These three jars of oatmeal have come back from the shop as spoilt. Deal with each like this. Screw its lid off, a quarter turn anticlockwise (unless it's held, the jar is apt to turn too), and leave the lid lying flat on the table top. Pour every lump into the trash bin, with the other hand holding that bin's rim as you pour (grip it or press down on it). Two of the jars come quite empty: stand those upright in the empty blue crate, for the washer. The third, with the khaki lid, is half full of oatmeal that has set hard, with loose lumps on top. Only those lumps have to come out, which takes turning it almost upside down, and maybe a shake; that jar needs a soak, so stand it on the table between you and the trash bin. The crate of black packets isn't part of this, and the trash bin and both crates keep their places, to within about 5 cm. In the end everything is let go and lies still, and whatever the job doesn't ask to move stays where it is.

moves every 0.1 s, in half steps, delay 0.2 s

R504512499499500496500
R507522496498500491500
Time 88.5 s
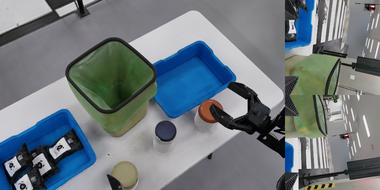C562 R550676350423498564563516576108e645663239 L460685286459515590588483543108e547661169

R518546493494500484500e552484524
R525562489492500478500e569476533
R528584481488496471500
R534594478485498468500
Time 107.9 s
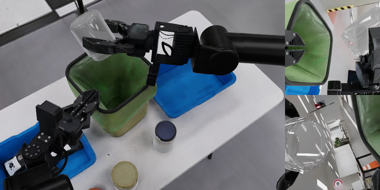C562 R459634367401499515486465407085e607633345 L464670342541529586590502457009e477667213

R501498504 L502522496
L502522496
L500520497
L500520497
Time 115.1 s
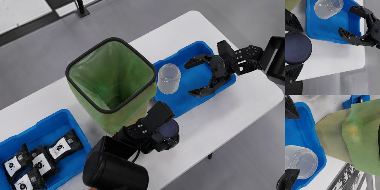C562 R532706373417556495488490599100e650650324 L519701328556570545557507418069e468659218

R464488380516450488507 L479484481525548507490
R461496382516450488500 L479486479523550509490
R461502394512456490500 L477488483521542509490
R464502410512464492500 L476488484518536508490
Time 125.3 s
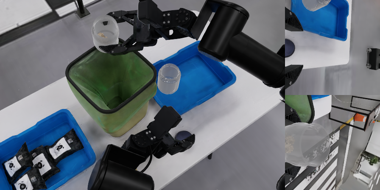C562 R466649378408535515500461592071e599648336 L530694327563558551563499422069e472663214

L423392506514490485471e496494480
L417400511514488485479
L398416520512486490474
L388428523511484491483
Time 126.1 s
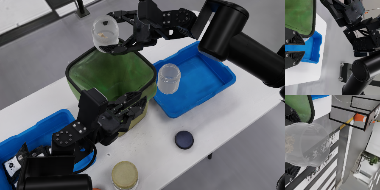C562 R466649378408535515500461592071e599648336 L494656332562536570575500434013e467658209

L394536531503472497500
L412552526500474497500
L445562516500482497500
L464562510500486500500
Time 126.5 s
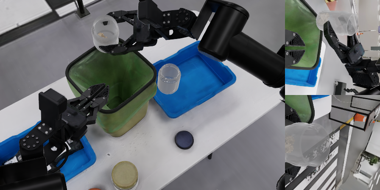C562 R466649378408535515500461592071e599648336 L471659340547531582587501450009e468659210

L484552503499494498500
L497540500
L500530497
L503524497
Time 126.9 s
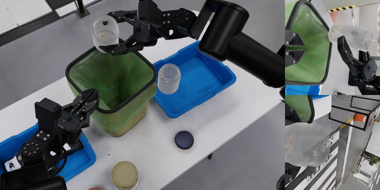C562 R466649378408535515500461592071e599648336 L464669342541530586590500457009e471662209

L502522496
L502520496
L502520496
L500520494
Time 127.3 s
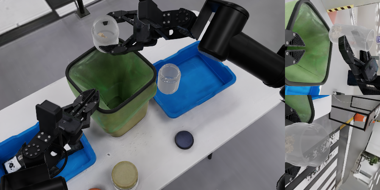C562 R466649378408535515500461592071e599648336 L464670342541529586590501457009e472662209

L500520494
L502520496
L502520496
L500520494
R498500504509496498490 L500520494
R497500505517494498490 L502520496
R495502512534490500490 L502520496
R495504515548484501490 L500520494
R494508518560480499490 L500520494
R492508518568480499490 L502520496
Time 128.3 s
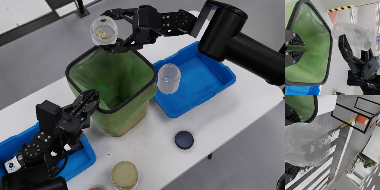C562 R465649380407532516495443582071e601646337 L464670342541529586590501457009e472662209

R490506516571482499490 L502520496
R491506514571482499490 L500520494
R491502508571484499490 L500520494
R493502504572486498490 L502520496
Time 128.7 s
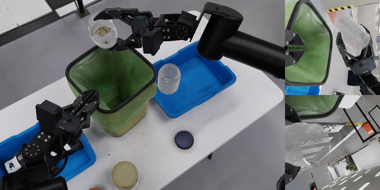C562 R463649383404524516485410542071e603642340 L464670342541529586590501457009e472662209

R492498494572486498490 L502520496
R491496489571488499490 L500520494
R491488481572490501490 L500520494
R492482473572492501490 L502520496
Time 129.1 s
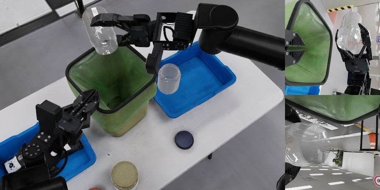C562 R461649383403516516482403486071e603637343 L464670342541529586590501457009e472662209

R493464464574492502490 L502520496
R493452458574494502490 L500520494
R493442456574496502490 L500520494
R495442451574498500490 L502520496
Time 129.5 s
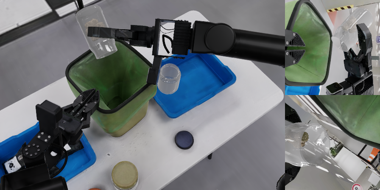C562 R460645377402507517484425435071e605635344 L464670342541529586590501457009e472662209

R497448457565498502490e507492505 L502520496
R497456463555498502490e504496502 L500520494
R500472479537500503490 L500520494
R500478484524500503490 L502520496
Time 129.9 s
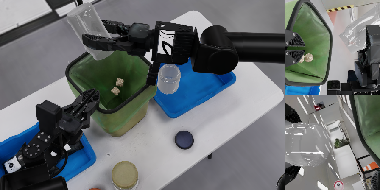C562 R459635368401498516485468406071e607632346 L464670342541529586590501457009e472662209

R500488494513502502490 L502520496
R500492497 L500520494
R500494500 L500520494
R500492500 L502520496
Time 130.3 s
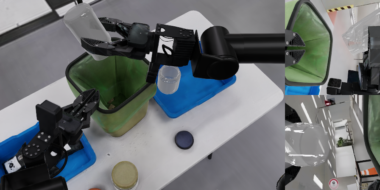C562 R459632366401496516485483403071e607631346 L464670342541529586590501457009e472662209

R500492500 L502520496
R500496500 L500520494
L500520494
L502520496
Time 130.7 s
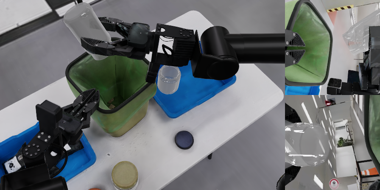C562 R459631366401495516485483403071e607631346 L464670342541529586590501457009e472662209

L502520496
L500520494
L500520494
R509506508489502499490 L499510493
R520510514479504500490 L498500491
R538522528460508503490 L496472480
R551532538443510504490 L493444474499504498500
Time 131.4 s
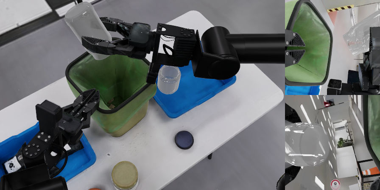C562 R460632366402495517485480403071e608631346 L464670342541529586590501457009e472662209

R569544549429514506490 L496426456501514502505
R577546555420518509490 L499422440500522503505
R581550557418518510490 L503450418492530509522
R580548555418518513490 L510480404488536513519
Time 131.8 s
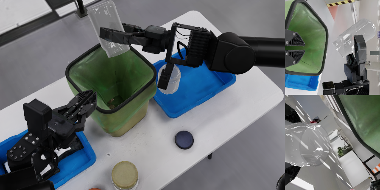C562 R470638374403501525479442421071e616635345 L464661336546530583588499452010e468659207

R583550555421520516490 L517528403482538516539
R583552553422520514490e553530470 L518562405479536521530
R583554550422520514490e550528470 L520598414477532522540
R584552548424520519490 L521610421478530524532
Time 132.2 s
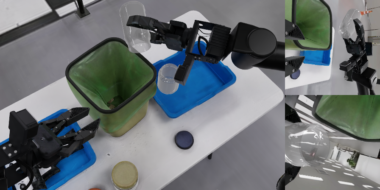C562 R487649386407512535478406474071e629640341 L467656317563541566572501431037e461648199

R586556547424522519490 L522620428478528524539
R588558546422524517490 L520622435481526524527
R588560540424524516490 L520610443485522519522
R588562535424524516490 L518598450486518517512
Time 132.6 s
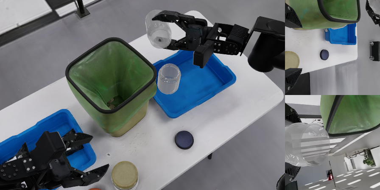C562 R505661396411523539491407535071e639644335 L471677301566561544554502416085e459644193

R587566527424524516490 L511570467489512512506
R585568524424524513490 L507546478492506507500
R581578514427524510490 L504522489
R576584508431524509490e513520475 L503508495
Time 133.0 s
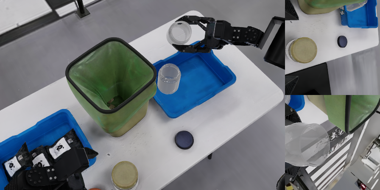C562 R525677403414537536513449585071e647646329 L474697291561573529543500409108e461644191

R561598494446518508490e505530472
R549602486460514506490 L499502496
R532608475477506504490 L499502496
R516606473491502502490
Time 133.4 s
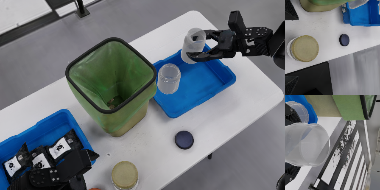C562 R539696403417548529529492596071e649650324 L475699290561574528542499409108e461645190

R503596470
R499580474
R497550487
R499536493
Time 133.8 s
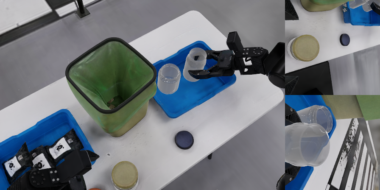C562 R542717399417549527531499595071e647656320 L475699290561574528542499409108e461644190

R497516500
R497512500
R499510496500500500519
R500510494499500498519
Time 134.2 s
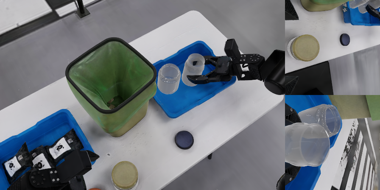C562 R542722398417548527531500595071e644659319 L475699290561574527542499409108e461644190

R500508494499500498517
R500504497500500500508
hold
hold
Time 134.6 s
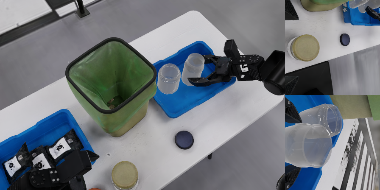C562 R542723398417549527531500595087e644659319 L475699290561574527542499409108e461644190

hold
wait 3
R504496499 L505508503
R510490496 L510516505
R520478496 L522534510
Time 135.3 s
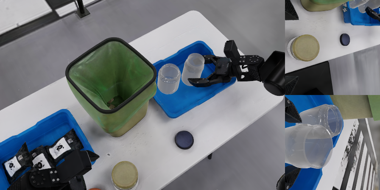C562 R542723397417549527530500595089e644659318 L475699290561574528542499409108e461645190

R527470495 L530546513
R535464491 L536552514
R538460488 L536554514
R536464490 L535554512
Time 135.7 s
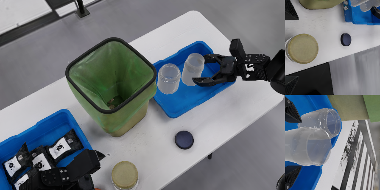C562 R545720396417549527531500595089e649657318 L478705292561575528542500409108e462647192

R532468491 L535552512
R523478493 L526540509500502500460
R515486495 L518526506500502500460
R506492498 L507512505500500500460
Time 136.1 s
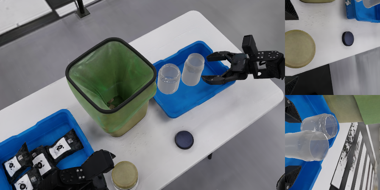C562 R553713394417548527531500595089e658651316 L485715295561575528542500409108e466653194

R503496500 L503504503500500500460
R501496502 L500504500499500498460
R501496502 L500504500499500498460
R500496503 L501504502500498500460
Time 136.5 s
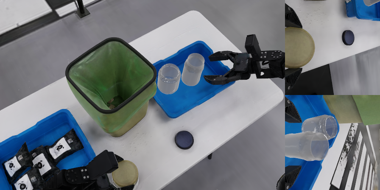C562 R554711393417549527530500595089e660649316 L487718296561574528541500409084e466654195

R500498503
L500504497
L500502497
L500502497
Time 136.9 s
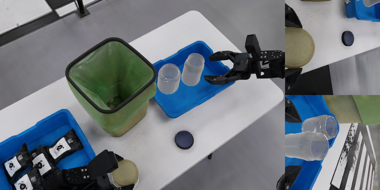C562 R554711393417549527530500595089e660649316 L487718296561574528542501409084e467655195

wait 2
R505500485501496502500 L500496497
R509502471501492502500 L500490497
R514508437503480503500 L508474503502506499490
R515508413505470506500 L517458514507512499490
R511512390507462505500 L534442534517520498490
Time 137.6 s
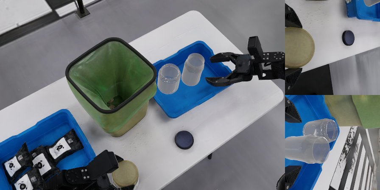C562 R555711389415547523526499597089e662648315 L487718295561575527541499409084e466654196

R503508378507454505500 L551436543521526497490
R482500378507448502510 L568440557524528497490
R464494388510446499510 L578444565527530498490
R437478403511444498514 L583448568527530498490
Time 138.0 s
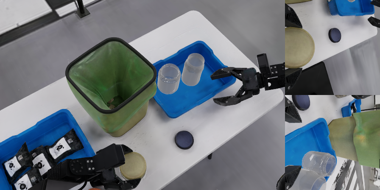C562 R556711366410543498495494600090e665646313 L495708301566571525528508404084e466655201

R420472411510444496510 L577452571527526498490
R408466421513448494508 L569458564524524497490
R403464428515450493505 L560464557523522499490
R408462440515456493500e418532534 L540472542516514500490
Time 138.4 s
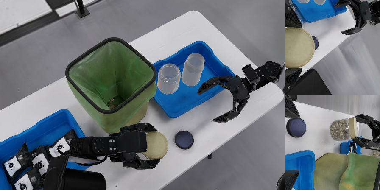C562 R544708346419548466456488589104e657650317 L511699314572565524509526404084e469660213

R416466449515464493500e420526530 L525480529510510499490
R440476462510476496500 L510488515507506499490e512506516
R462484475506484498500 L505490506e508506506
R484496488503492497500 L501492504
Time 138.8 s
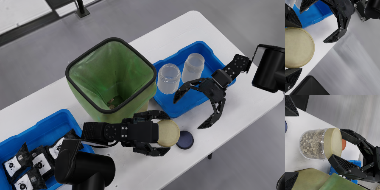C562 R527702335434557450432483571108e643655324 L519696321574563522499534406084e472662222

R493498495 L500492503
L500492503
L501492504
L501494504
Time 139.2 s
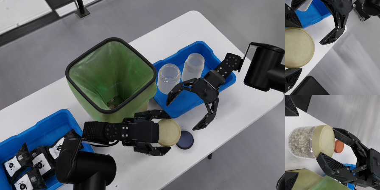C562 R523701333437558448428483567108e638656326 L519695321575563522499535406084e473662222

L501494502
L498496501
hold
hold
hold
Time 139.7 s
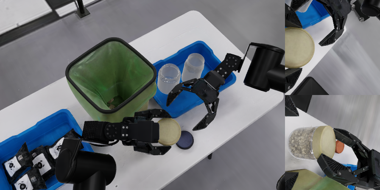C562 R523701332438559448428483567108e638656326 L519695322575562523499536407084e473662222

hold
R495504494
R488508489
R473514478
R465520472
R463524466
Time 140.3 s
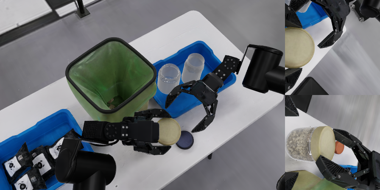C562 R522702331438559448428483567108e637657325 L519695322575562523499536407084e473662223

R464524468
R472518474499502498460
R481512485500502500460
R489504494500500500460
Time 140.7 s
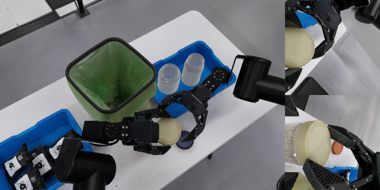C562 R515707324438559448428483567106e632660324 L519695322575562523499536407084e473662223

R496500498500500500460
R497498500500500500460
R499500498500500500460
R499500498500500500460
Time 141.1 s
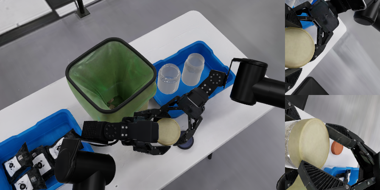C562 R513708323438559448428483567084e631661323 L519695322575562523499536407084e473662222

hold
hold
hold
R497498500500508503490 L503500500499492498490
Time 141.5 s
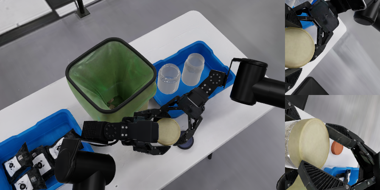C562 R513708323438559448428483567084e631661323 L519695322575562523499536407084e473662222

R497498503502514506490 L501500502498486494490
R495498504502526511490 L504498502498474489490
R494496508503536516490 L503498503495464485490
R498496504503540516490 L507498496496460483490
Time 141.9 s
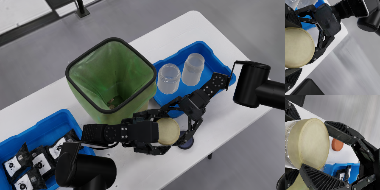C562 R512708324432558455434480573084e634661321 L518695323574561529508534406084e473663219

R498496504504544517490 L507498499496458483490
R498496504504544517490 L507500496494458481490
R501494504503542516490 L509498495494458481490
R501494504503540516490 L508498493494460481490
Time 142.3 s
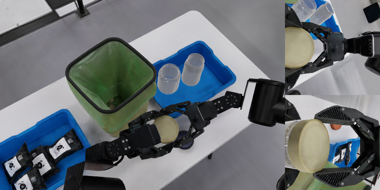C562 R510707327415549482463470588084e644664311 L518694325568554550541529414084e477666207

R501494507503540516490 L506500495494462481490
R501496504501530513490 L506502495495472485490
R501496502501518510490 L509502495496482493490
R501496504501508504490 L508494493499492496490
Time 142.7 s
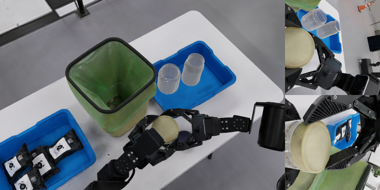C562 R510707328409540509494465593084e649667299 L517693325556548567568520429084e485670197

R500500503 L506486489
R500502506 L504476486
R500506506 L503468482
R500506506 L498476486
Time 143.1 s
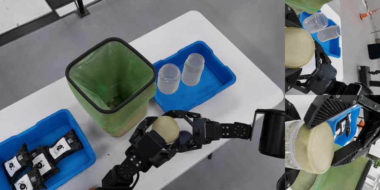C562 R510707328408537514500465594084e650668295 L517692325553547571573518434084e488671195

R501504504 L495484488
L489494481494502500490
L479502476493504501490
L455512460489502502490
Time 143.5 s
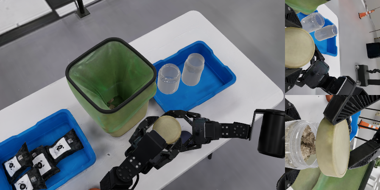C562 R510709329408537515500465594084e649668295 L517686322554546570572517433084e487669193

L440516443484502500490
R500484500501500504490 L424534434480498504490
R500470497 L416550430477494507490
R500440494502502509490 L421572436473488508490
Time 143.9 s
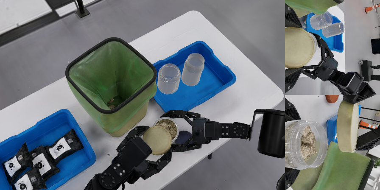C562 R510708329408537514500464593084e649668295 L508688312556552564570511430084e483665188

R499414493503500513490e515496487 L427588447473484508490
R496390493504500517490 L441606459475484508490
R495376494504502520490 L448616468477482510490
R490368498504500523490 L468622475481486506490
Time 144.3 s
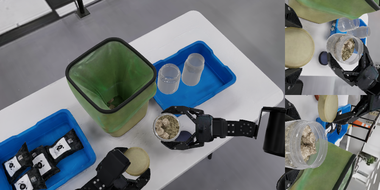C562 R510697328406531514502463593084e651668294 L495699302549564559575504434084e480660182

R487372506504500523490 L479622481487492503490
R477378525506500522490 L488608486492496499490
R468382536506500522490 L491592489
R456400559506502519490 L492566494
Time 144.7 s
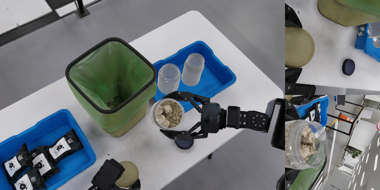C562 R507669328402514515509462592084e651668294 L486725298540574555581500441084e482662182

R447416570506500516490 L496548493
R437444589505502509490 L499528498
R431462597 L499518496
R425482600502500499490 L499508498
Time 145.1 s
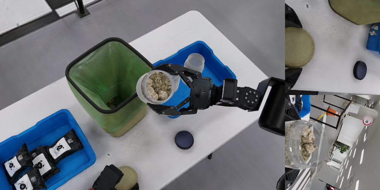C562 R497650340401502515513460591084e638671302 L485737297540574555581499442084e484664184

R423492601500500494490 L499506498
R421500598501502489490 L499506498
R418502595501502486490e404464560 L499506496
R426504583499500487490 L499504496
